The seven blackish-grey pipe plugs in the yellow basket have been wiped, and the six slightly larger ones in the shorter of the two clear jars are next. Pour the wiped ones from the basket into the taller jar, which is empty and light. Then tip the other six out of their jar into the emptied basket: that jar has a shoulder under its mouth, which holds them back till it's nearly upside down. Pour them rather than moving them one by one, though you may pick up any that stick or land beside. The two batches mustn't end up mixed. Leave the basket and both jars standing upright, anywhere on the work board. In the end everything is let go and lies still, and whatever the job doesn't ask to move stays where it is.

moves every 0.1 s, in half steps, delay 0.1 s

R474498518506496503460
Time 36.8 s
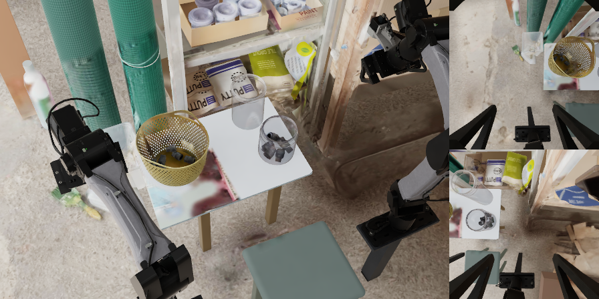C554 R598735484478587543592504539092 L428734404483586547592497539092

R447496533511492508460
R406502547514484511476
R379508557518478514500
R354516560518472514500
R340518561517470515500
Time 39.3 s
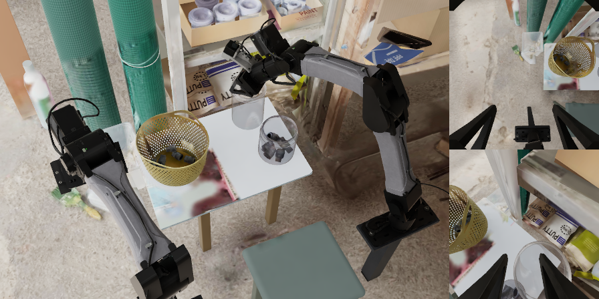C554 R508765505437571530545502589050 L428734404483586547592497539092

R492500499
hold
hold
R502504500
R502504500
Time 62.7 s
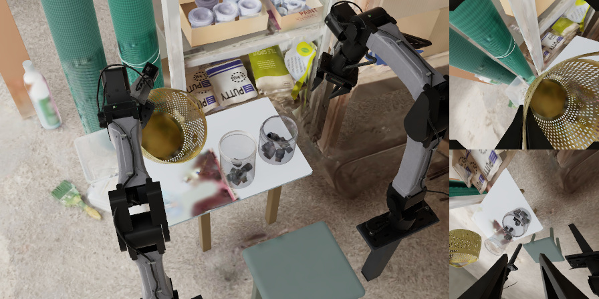C554 R563752482465594504589534469050 L443751468510568573589526464005

R374530486423552522500 L480580498454480451497
R374528488423552522500 L490576498458480455497
R379534494425548520500 L506570499462482462497
R382538500427544519500 L518566503467484467497
R396546503436536516500 L519558508478488476497
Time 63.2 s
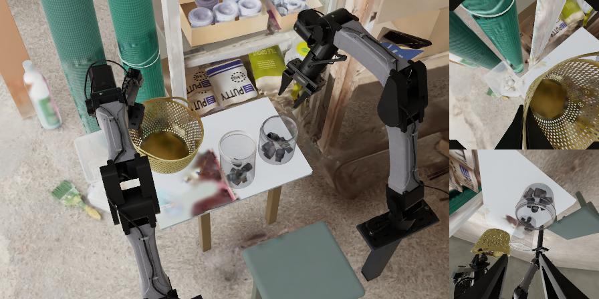C554 R543761483453586479569522431050 L439769471519582555596497471005

R410550503442530514500 L518552512489492482497
R435548498451522509500 L517546509494498487497
R450548495460516507500 L517548509500500490497
R470534488471508503500 L513550505498500489497
R483524483480502500500 L510550500496500489497
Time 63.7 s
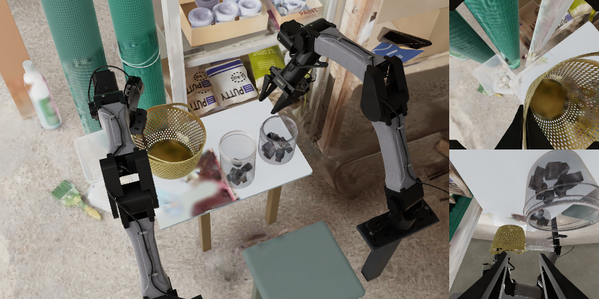C554 R531771486444576468555506417050 L440779472522584550596491474005

R490520478482498499500 L510538500496498489497
R492520476482496499500 L511532496496498489497
R492520476482496499500 L511524496496498489497
R492520476482496499500 L511520496496498491497
R492520476482496499500 L509518494496498491497
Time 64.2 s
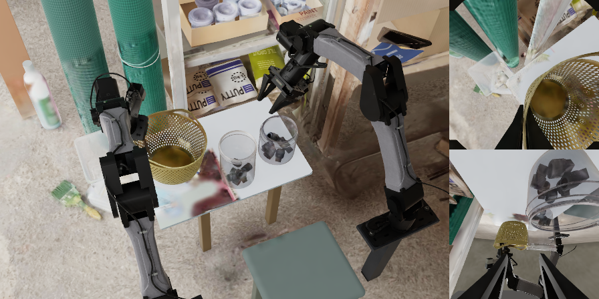C554 R531771486443576468554506416050 L441784471523584549596489474005

R492520476482496499500 L509518494495498493497
R494518478484496497500 L509518494493498493497
R497508481488498498500 L509518494493498493497
R501500484492498499500 L507516493493498493497
R504494491 L507514493495500493497
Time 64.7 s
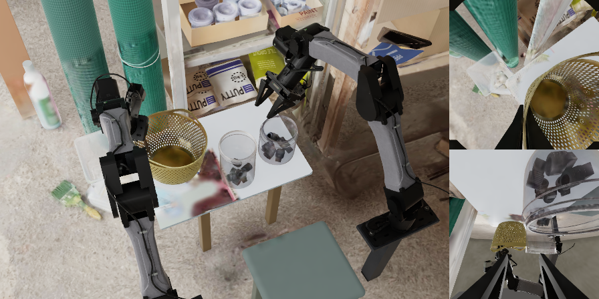C554 R529775484443574463555500417050 L441784471523584549596488475005

R505496495 L507512495495500495497
R502496498 L505510495
R502496500 L503506496
L501504496
R499498504 L501504496
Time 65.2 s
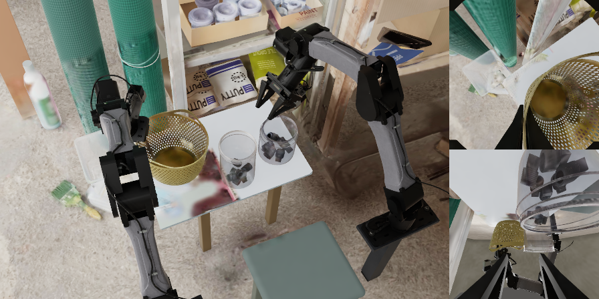C554 R530774483444573461555498417050 L442785471525584548596485475005

R499498504 L501502496
R499498504 L499502496
R499498504 L499502496
R499498504
R499498504
R499498504
R505502515506500503495 L501504492496502501540
R511508527509498506495 L503508484492502499540
R507530526509500506495 L502484480490502498533
R501550527509502506495 L497452483492502499508
R501570518506502503495 L485404493498498502500
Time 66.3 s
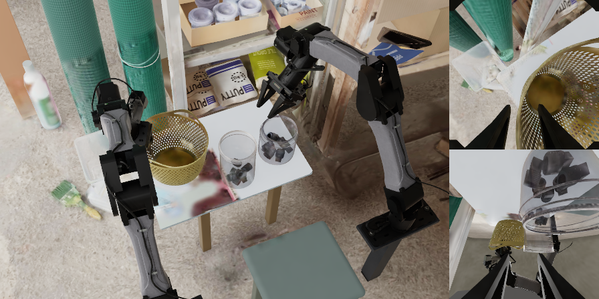C554 R530775484443573462556501417044 L444789467528587541595480476048

R502576513502502500495 L473372501503494505500
R504564511502502500495 L461362470505480507500
R505556507500502498495 L455368435502468509500
R507542505498502498495 L448382386498456510500
R507532505498502498495 L442364363501452514500
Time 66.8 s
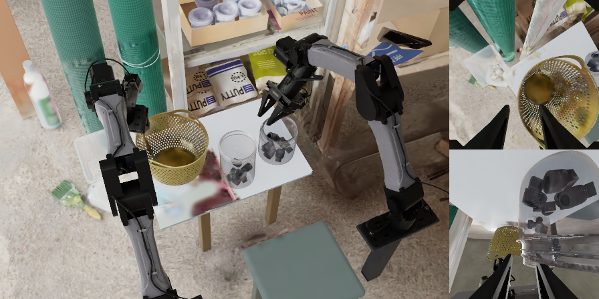C554 R531784484444573461556500417035 L442771465525588541596481482049

R507528505498502498495 L445362349505450517500
R507526505498502498495 L448374346505450517500
R507526505498502498495 L453398340501450516500
R507526505498502498495 L455412339499450516500
R507526505498502498495 L459420342501452516500
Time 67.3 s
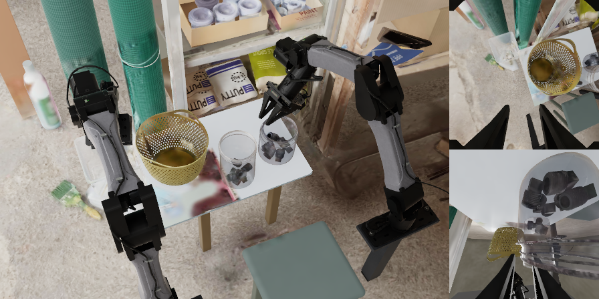C554 R531784483444573461556499417026 L435751437509590544599487507049

R505524505500502498495 L461422342503454517500
R503516505500502500495 L466430357507458518500
R501506504502500500495 L471438372507462518500
R499500504502500500495 L478448402509468516500
R500500502502500500495 L478452425511474516500
